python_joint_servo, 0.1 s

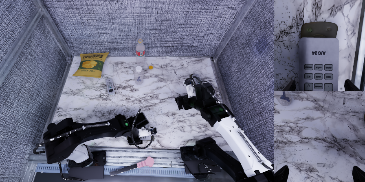R joints 14 50 41 -37 -2 -1, 264 -240 180, 68 18 -71, 25 -97 0, 92. L joints -66 89 47 -32 7 25, 101 20 41, -1 -29 -96, -100 3 0, 65. Camera -100 20 882, 51 0 -86, -5 -100 -3
right.servo_j([0.238, 0.873, 0.719, -0.641, -0.027, -0.017])
right.gripper.move(0.092)
left.servo_j([-1.155, 1.555, 0.829, -0.563, 0.123, 0.435])
left.gripper.move(0.065)

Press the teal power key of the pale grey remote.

right.gripper.move(0.093)
left.servo_j([-1.153, 1.560, 0.843, -0.562, 0.127, 0.436])
left.gripper.move(0.066)
